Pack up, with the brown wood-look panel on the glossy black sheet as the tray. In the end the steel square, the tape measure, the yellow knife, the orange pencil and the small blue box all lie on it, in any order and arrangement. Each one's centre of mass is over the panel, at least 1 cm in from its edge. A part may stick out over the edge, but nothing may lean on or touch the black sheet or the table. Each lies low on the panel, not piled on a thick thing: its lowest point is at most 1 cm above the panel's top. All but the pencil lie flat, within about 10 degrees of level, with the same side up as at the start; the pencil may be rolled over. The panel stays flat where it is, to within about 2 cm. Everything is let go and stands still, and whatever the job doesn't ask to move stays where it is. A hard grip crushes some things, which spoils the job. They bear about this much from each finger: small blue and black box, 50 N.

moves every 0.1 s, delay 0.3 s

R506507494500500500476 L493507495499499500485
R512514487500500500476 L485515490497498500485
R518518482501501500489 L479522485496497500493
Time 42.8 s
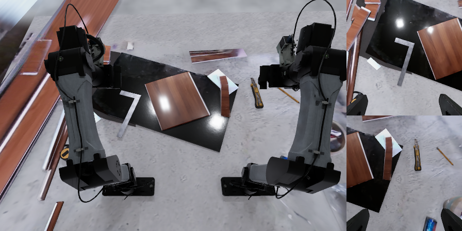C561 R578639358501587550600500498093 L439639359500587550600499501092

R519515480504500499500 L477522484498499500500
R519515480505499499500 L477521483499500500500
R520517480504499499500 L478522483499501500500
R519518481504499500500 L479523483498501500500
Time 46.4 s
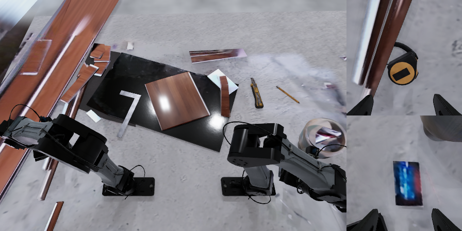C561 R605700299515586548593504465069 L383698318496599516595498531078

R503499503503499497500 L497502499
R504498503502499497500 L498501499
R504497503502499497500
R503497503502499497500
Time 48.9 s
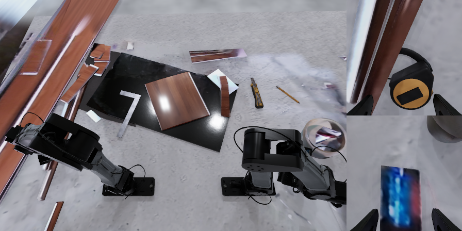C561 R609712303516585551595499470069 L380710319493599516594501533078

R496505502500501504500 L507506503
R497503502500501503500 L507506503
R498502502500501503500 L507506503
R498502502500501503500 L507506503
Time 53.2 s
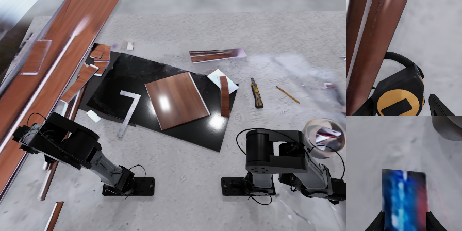C561 R609715304515585550595502469046 L384713320497599516594498533065

R500500500500500500507 L497498500500500501491
L497498500500500501495
L497498500500500501495
R505489498499500495500 L502497500500500501495
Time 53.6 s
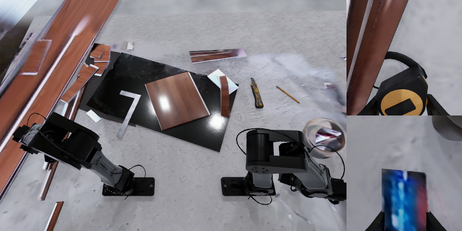C561 R609715304515585550595502469046 L384713320497599516594498533059

R509478496498499491500 L507496501500500501506
R505465506498497491500 L504485502501500506500
R502456517499494492500 L500475503503500509500
R500464524499494494500 L502465504503501508500
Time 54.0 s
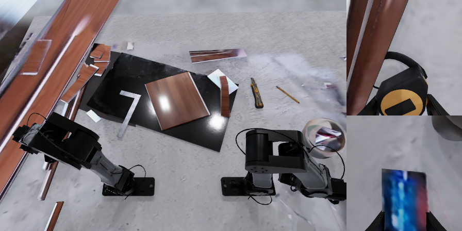C561 R608714304515585550595502469046 L384713320496599516594498533059

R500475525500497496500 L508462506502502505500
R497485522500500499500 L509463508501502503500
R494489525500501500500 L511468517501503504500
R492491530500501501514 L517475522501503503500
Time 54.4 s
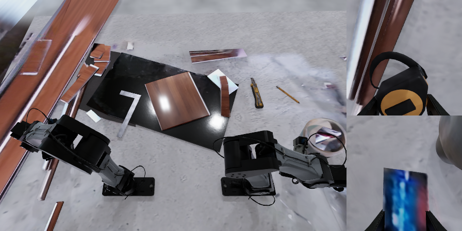C561 R606704311515585551598495479046 L385705321490598519595504532059

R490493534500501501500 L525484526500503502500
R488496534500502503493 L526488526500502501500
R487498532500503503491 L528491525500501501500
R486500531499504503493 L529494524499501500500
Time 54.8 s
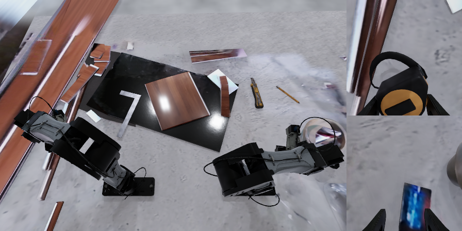C561 R602701321512585552599494488054 L392697327490597520596505526059

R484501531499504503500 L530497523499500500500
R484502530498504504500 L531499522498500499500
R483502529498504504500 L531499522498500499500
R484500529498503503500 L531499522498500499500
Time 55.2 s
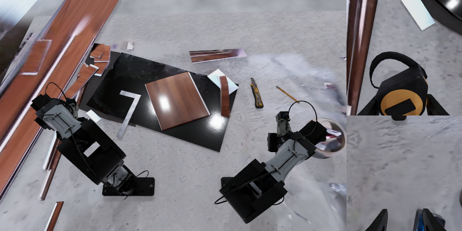C561 R596700334508584554600493496045 L401694337491597521598505519059

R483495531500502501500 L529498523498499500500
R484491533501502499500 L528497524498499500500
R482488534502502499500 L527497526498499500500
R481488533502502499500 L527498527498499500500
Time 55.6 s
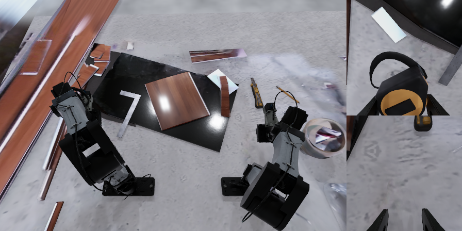C561 R586703343501587550600498503044 L413694346494598521599504513059

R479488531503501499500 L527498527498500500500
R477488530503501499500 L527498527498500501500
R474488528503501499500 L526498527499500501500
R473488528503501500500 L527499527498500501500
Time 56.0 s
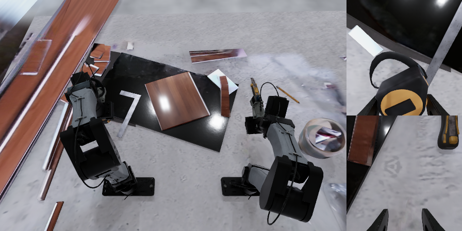C561 R576703352497587549600498510044 L424693355496598520600502508059

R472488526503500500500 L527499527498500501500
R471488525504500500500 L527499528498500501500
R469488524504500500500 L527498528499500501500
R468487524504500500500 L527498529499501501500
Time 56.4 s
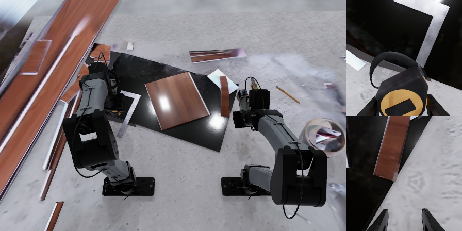C561 R564703359493588548599499517044 L435692364498598520600501504059

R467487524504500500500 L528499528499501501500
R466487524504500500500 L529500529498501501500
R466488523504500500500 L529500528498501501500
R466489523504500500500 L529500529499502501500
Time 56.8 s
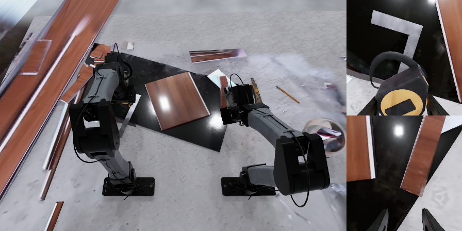C561 R551703363489588546597500524044 L445692373500598519600500499059

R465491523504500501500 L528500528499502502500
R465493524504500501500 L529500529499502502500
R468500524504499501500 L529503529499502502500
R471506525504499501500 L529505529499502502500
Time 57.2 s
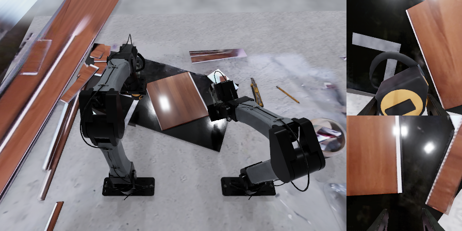C561 R538703367486588545595500530044 L456691383502598518600499494059

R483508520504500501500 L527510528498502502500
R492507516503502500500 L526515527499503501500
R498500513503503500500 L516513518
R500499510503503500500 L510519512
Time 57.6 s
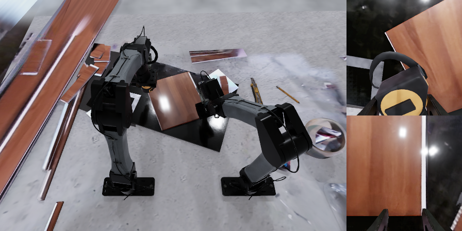C561 R527706371483588545594500535044 L466691392503599517599499489059

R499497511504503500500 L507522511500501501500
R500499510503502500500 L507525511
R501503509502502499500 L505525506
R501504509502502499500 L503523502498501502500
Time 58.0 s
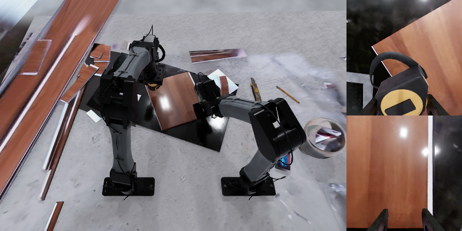C561 R525709373482587545594501535044 L471695398504599516599499487059

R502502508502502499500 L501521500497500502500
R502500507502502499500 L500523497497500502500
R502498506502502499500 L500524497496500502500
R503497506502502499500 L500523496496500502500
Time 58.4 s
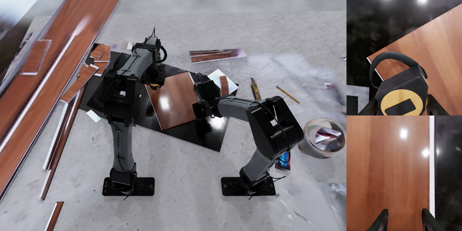C561 R525711374482587546594501535044 L473699401504598518599498486059

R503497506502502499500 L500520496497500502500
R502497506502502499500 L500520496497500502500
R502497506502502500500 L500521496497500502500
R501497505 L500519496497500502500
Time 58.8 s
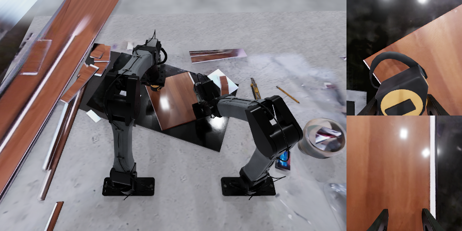C561 R525711374482587546594501535044 L473702401504598518599499486059

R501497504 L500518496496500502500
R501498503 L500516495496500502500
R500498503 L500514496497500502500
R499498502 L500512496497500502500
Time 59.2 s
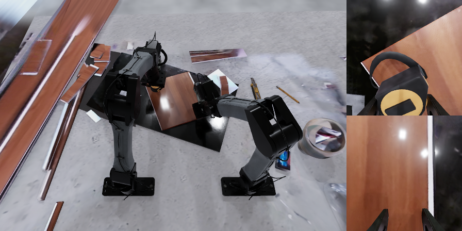C561 R525711375483587547594500534044 L473704402504598518599498486059

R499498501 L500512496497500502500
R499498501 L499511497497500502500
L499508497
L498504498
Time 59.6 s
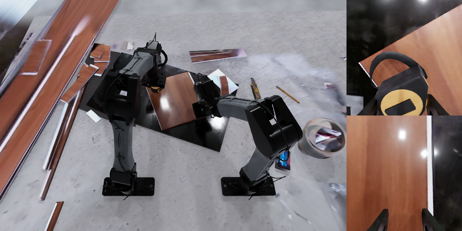C561 R525711375483586547594500534044 L473705401504598517599499486059

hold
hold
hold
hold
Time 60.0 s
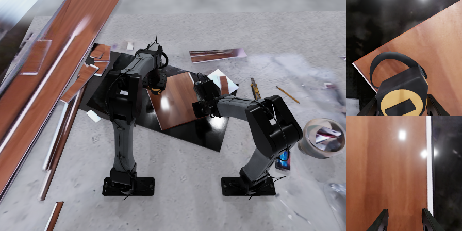C561 R525711376483586548594500534044 L473708400503599515599499486059

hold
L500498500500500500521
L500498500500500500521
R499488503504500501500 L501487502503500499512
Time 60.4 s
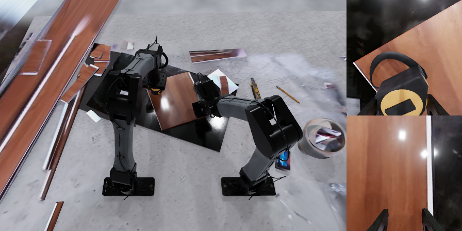C561 R525711376483586548594500534044 L473708400502599515599500486059

R498475505507500503500 L501476504506500498500
R504462498507502503500 L498457501507501498500
R511451489505504502500 L496438498508501498500
R520461481502505501500 L486444492507503498500
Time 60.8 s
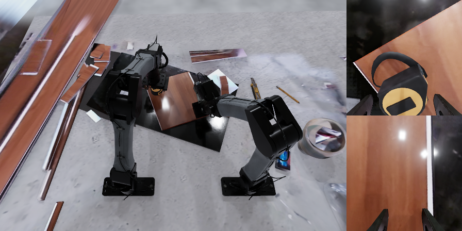C561 R525710376483586548594500534044 L473708400502599515599500486079

R526474479501506501500 L478457490508504498500
R533490475499507500534 L471478481504506499500
R537503468496508499534 L466494475500506499500
R538511464494507498516 L467500475500507499473
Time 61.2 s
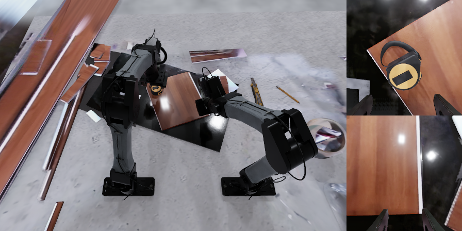C561 R528697372482584552595501531044 L472696397503598518599500485079

R537512465494507498500 L469500475501507498473
R536511465495506499500 L471498476501508498487
R535511464495506499500 L471498476502508498500
R533512464494505499500 L472500476502508498500
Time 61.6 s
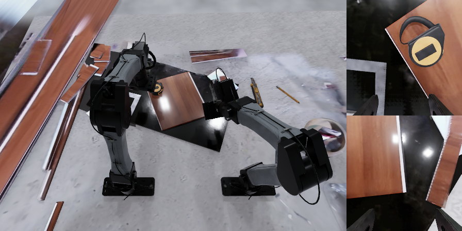C561 R539694365487585552597501523077 L461697388501599516598502482059

R532512464494503499500 L472501475501508498500
R531513464493502499500 L478498481502508497500
R530513464494502500500 L484497487502507497500
R528513465494501500500 L491495493503506497500
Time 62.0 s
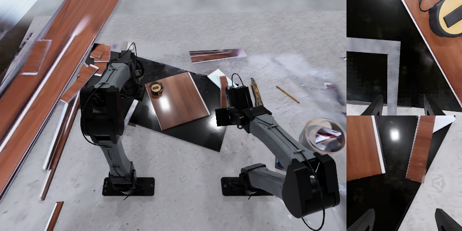C561 R552695356494586550599500512077 L451699379501599514598502478053

R527514464494501500500 L494495495503505497500
R526514465493500501500 L494495495503504497500
R525514465493499501500 L494494495503504497500
R524514466494498502500 L496493498504503497500
